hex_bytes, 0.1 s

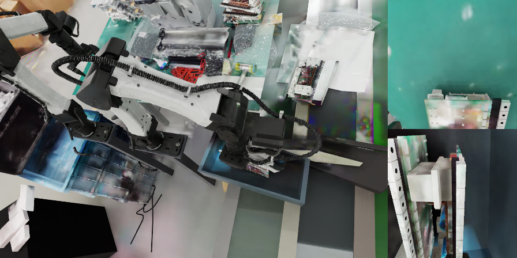R -69 617 179, -6 99 -10, -45 -12 -89, 7. L -668 606 641, 0 100 -6, 57 5 82, 93. Camera 668, -29 87 41, 95 32 0

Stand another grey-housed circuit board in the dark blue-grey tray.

7F97FC821800800800FFF7E280B8067FF7FF7F700B
